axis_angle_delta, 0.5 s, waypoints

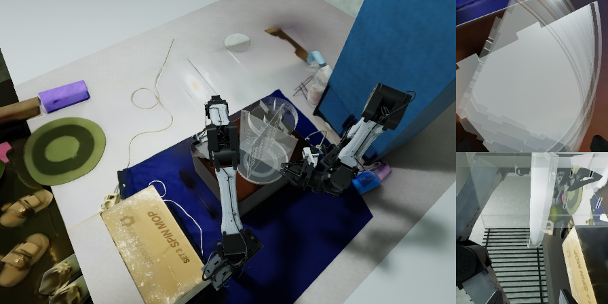R 86 -1 221, 90 44 -6, -4 -5 -100, 46. L 412 40 42, 3 6 -100, 94 -35 1, 94. Camera -99 420 1023, 39 -34 -86, -66 -75 0

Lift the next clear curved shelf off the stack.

right position: 0.0 0.0 0.0; rotation: 0.62 -0.35 -0.70 0.1; gripper: 4.8
left position: -0.1 0.8 -1.3; rotation: 0.89 0.45 0.03 1.8; gripper: 9.5
